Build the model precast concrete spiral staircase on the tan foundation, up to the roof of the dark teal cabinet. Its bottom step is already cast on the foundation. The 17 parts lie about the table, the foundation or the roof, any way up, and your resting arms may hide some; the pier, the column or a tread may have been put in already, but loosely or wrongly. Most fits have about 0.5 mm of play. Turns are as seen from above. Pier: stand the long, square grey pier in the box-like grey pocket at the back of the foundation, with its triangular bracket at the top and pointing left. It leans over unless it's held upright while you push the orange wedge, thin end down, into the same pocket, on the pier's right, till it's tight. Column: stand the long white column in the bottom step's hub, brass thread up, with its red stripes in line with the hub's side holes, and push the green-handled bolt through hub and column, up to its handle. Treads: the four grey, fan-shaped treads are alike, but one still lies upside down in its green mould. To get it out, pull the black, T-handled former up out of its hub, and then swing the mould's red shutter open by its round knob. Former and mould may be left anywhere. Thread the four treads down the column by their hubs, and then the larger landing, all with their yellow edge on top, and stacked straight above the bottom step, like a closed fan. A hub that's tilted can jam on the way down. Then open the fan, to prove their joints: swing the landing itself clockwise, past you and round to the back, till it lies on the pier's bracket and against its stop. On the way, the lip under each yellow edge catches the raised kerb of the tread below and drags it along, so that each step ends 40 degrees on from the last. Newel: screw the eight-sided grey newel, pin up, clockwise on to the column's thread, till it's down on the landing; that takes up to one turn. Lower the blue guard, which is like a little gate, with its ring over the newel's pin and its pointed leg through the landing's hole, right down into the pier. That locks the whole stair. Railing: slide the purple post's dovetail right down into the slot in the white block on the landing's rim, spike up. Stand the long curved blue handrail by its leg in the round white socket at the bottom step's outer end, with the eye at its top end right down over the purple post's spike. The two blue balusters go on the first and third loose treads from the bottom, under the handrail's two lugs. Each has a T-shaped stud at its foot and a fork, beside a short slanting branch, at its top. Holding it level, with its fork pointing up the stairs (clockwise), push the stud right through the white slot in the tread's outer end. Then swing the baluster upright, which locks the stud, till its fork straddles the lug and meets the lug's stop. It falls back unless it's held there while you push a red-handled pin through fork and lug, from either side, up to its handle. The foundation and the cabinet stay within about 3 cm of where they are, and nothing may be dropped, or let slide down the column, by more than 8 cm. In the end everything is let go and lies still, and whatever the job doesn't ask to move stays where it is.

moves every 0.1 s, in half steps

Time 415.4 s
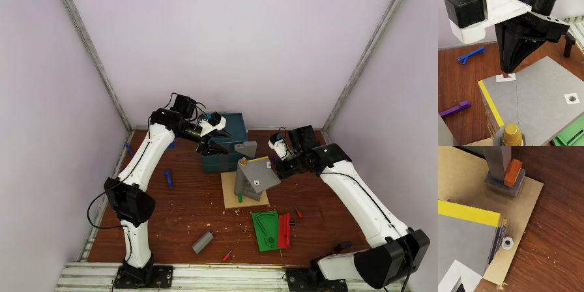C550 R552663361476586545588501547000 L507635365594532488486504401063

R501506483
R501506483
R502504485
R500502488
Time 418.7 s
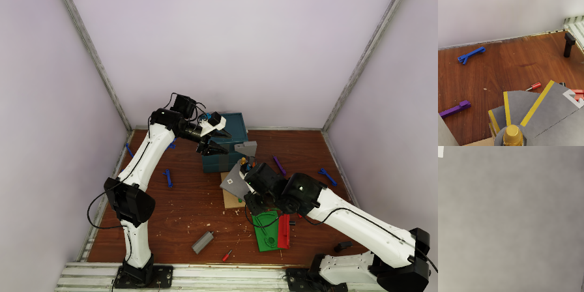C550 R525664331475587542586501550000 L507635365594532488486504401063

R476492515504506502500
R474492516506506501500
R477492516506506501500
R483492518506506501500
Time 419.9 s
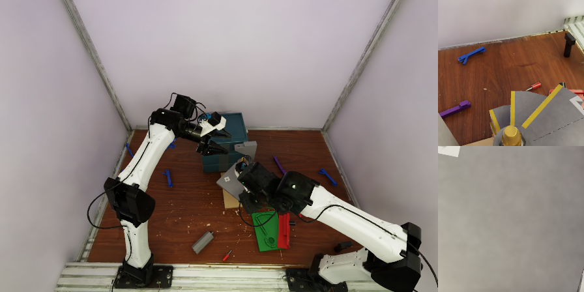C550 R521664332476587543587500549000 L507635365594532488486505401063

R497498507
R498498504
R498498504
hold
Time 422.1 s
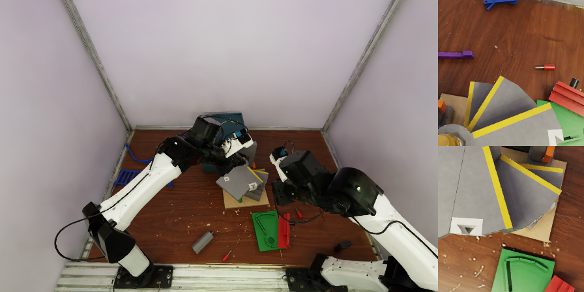C550 R543643331478580556594503534000 L520642350579558521531493405000

R569518483499506491500 L508528471493436523500
R571526482500504493500 L508526471493436523500
R572528484501502494500 L504532469493436523500
R577538483503502498500 L499532475492440521500
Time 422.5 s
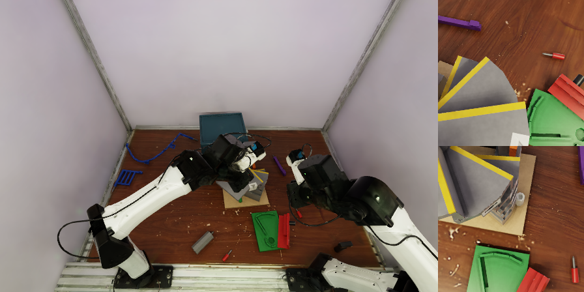C550 R555645330484579559596500526000 L526647341565568534551494414000

R573544486504502500500 L498530482494446518500
R564548486504500500500 L499528491496452517500
R555550487504498500500 L501530490497458514500
R548554490503498501500 L504528488497462514500
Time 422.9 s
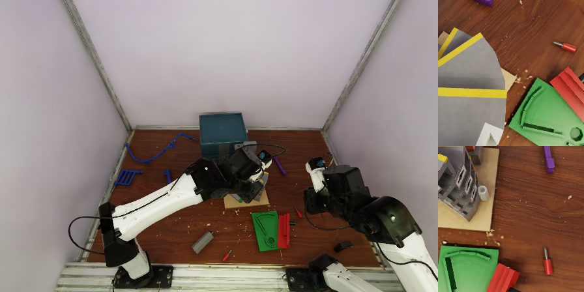C550 R569652329490576564599500517000 L528652336553574541566496425000

R528544492 L500518493499470510500
R516536492500494500500 L501514494502474508500
R511530491499494503500 L503514493501474506500
R505528492497494502500 L506520494503478505500
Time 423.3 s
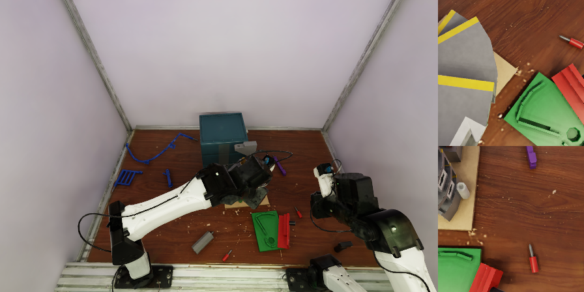C550 R575656328493575566599499512000 L531656334546577544572497431000

R502520492497494502500 L507526496504482502500
R489512493498490501500 L503530501504484502500
R487512494497490502500 L500526504506486501500
R489514493497492502500 L500520504506490501500
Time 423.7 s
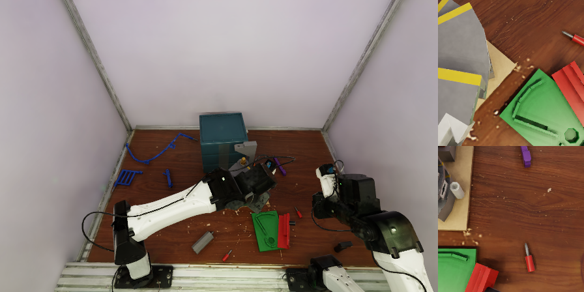C550 R576656328493575566599499511000 L531659333543578545575497434000

R489514493497492502500 L499520506507492503500
R491512494498494501500 L496522505507494503500
R494506494 L495524503505494504500
R495502496 L495522503505494504500
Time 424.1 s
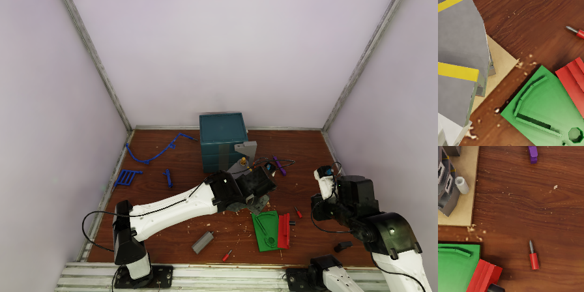C550 R575658327491575565599500514000 L531663333542579545575498434000

L497514502506494501500
L497510502507494500500
L497506502507494500500
L497500502507494500500
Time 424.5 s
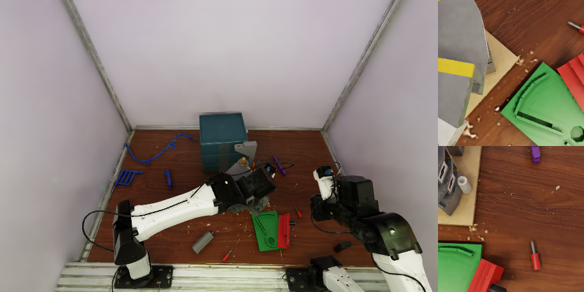C550 R575658327490575565599500515000 L531665332541580545575498434000

L496496505506494499500
L496498505507494500500
L496498505507494500500
L495498503506496499500
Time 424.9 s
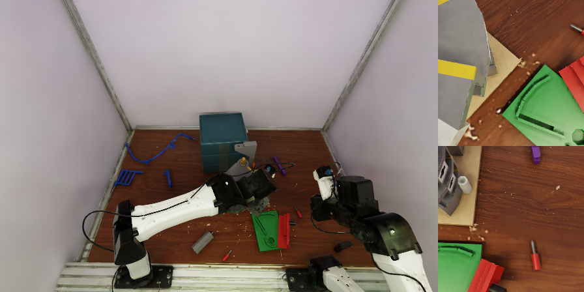C550 R575658327490575565599500515000 L531665333540579546576499435000

L495498503
L496494500
L498486501
L497486499
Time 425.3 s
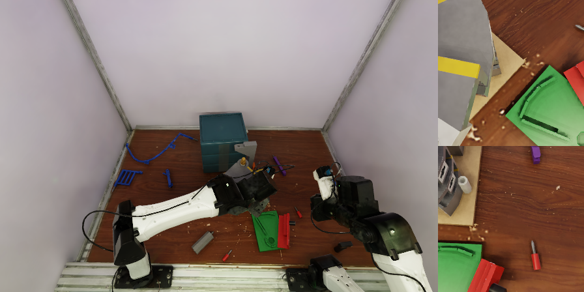C550 R575658327490575565599500515000 L531665333540578548577501436000

L497488499
L499494498
hold
hold
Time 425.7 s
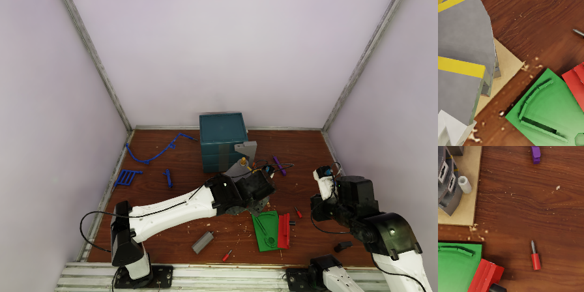C550 R575658327490575565599500515000 L531664333541578548577500436000

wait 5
L491502508
L483504518
L462504519
L447500516
L431492502
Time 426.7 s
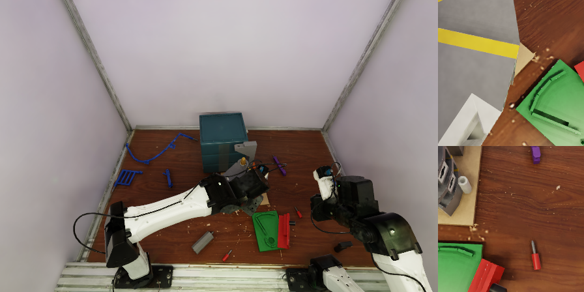C550 R575658327490575565599500515000 L525666334539579548577500436000

L427488488502504499500
L425492492
L425498504
L425502523499504503500
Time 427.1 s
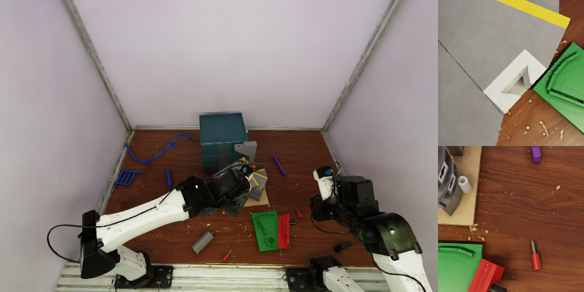C550 R575658327490575565599500515000 L513664333541578548576500436000

L427504533499506503500
L434504541499508503500
L438504545501508502500
L447502551501508502500
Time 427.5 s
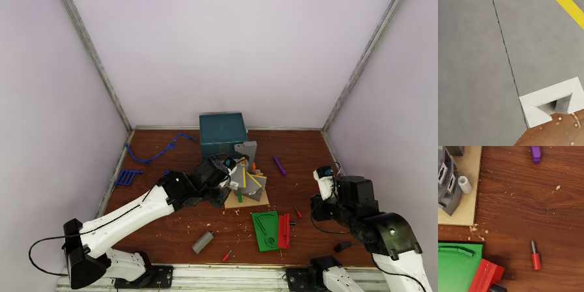C550 R575658327490575565599500515000 L501664340540578548577500436000

L453500557501508502500
L462498564502508499500
L469496568502510499500
L481496575502510499500
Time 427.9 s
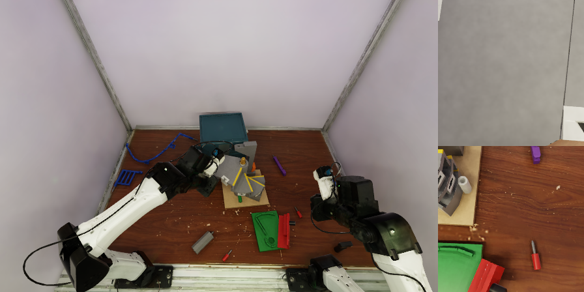C550 R575658327490575565599500515000 L492665350538579548578500437000

L492496582503510498500
L496492582503508498500
L497490579505508497500
L503486578504506495500
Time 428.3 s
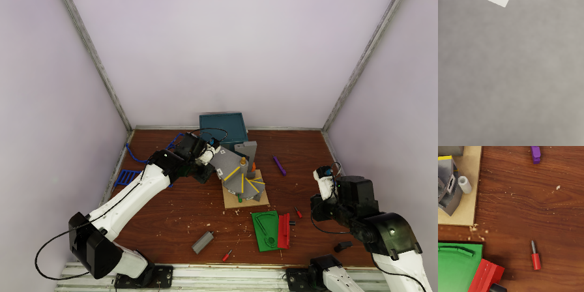C550 R575658327490575565599500515000 L488665362537580547578501437000

L508488575504506495500
L516488568504506495500
L519490561502506496500
L522492555502504496500
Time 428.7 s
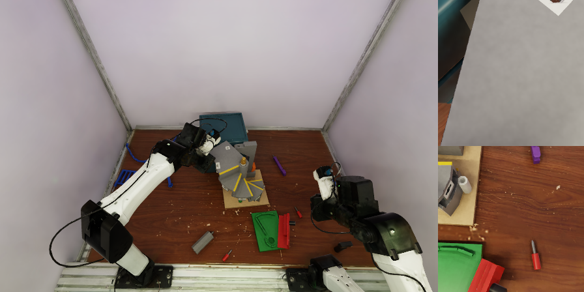C550 R575658327490575565599500515000 L489665372538579548578501437000

L521492550
L522496543
L521496541
L521498539
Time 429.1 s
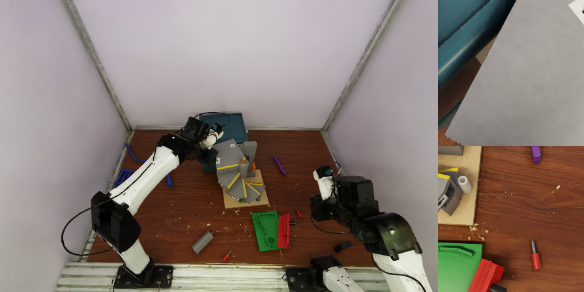C550 R575658327490576565599500515000 L492664378538578549578501438000

L522498536
L522500531
L521502527
L519504523
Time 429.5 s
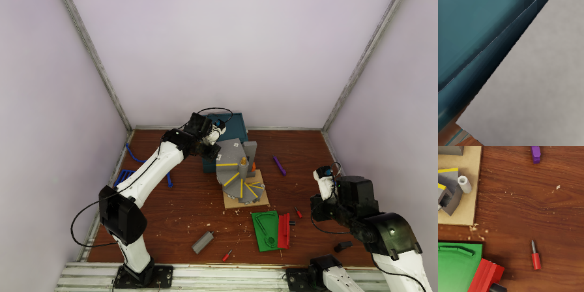C550 R575658327490576565599500515000 L495663382538578550578501437000

L515506517
L514504515
L517504516
L519504519
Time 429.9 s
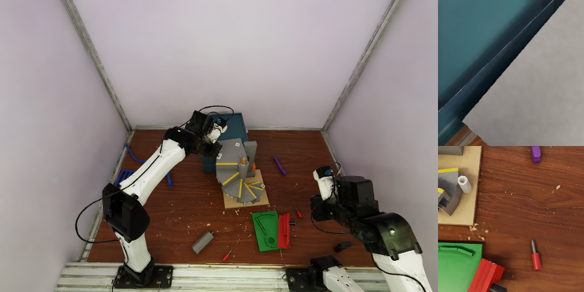C550 R575658327490576565599500515000 L496663384538578550578501437000

L518506517
L513508513
L510508508
L509510506
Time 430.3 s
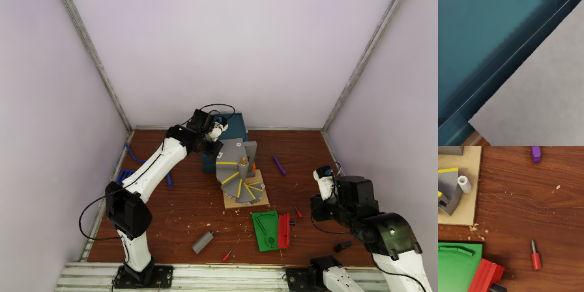C550 R575658327490576565599500515000 L496663385538578550578501437000

L508508505
L508508505
L508508505
L508508505
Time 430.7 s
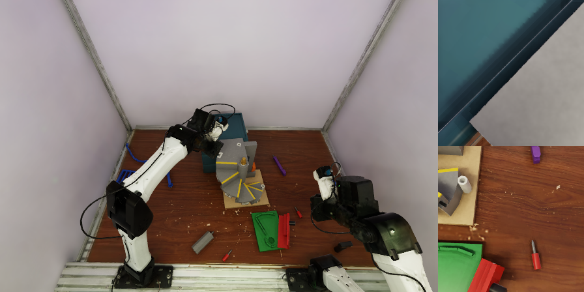C550 R575658327490576565599500515000 L497663386538578549578501437000

L506508501
L506506501
L504504500
L504500500
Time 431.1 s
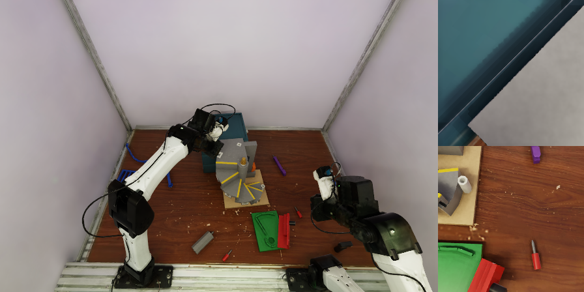C550 R575658327490576565599500515000 L497664386538579548578501437000

L504498500
L504498500
L504498500
L504498500
L504498500
L504498500
L504498500
L504498500
L504498500
L504498500
L504498500
hold
L504498500
hold
L502500499
L498500501500500500500
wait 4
R494500506497506499540
R487500510493514500540
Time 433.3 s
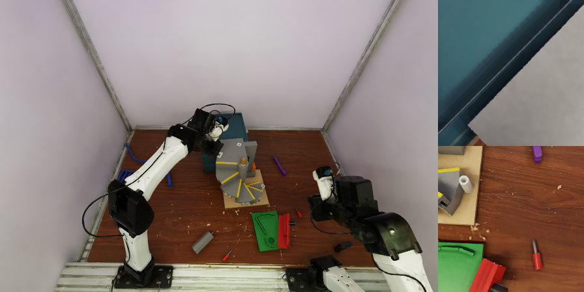C550 R573658327490576564599500516028 L497664386539579548578500437000

R462500519487520498540
R447494528485528498521
R462488526492528498513
R466488521494534499500
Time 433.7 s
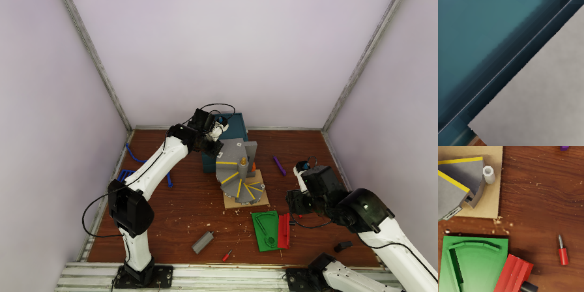C550 R562660330493583555599499513060 L497664386539579548578500437000

R462488514493534500500
R439480512492530502500
R458486512494526501500
R461496505492530502500
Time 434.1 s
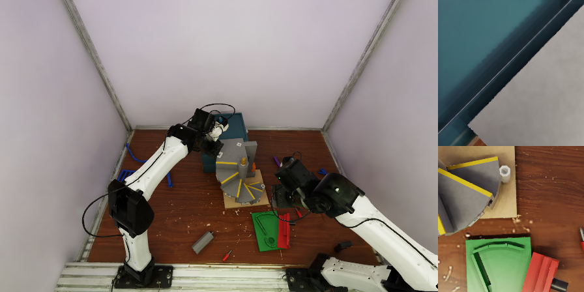C550 R552660332498587550600500504060 L497664386539579548578500437000

R456496494490530504500
R435492493489530505500
R451496497490526504500
R456502489489530505500
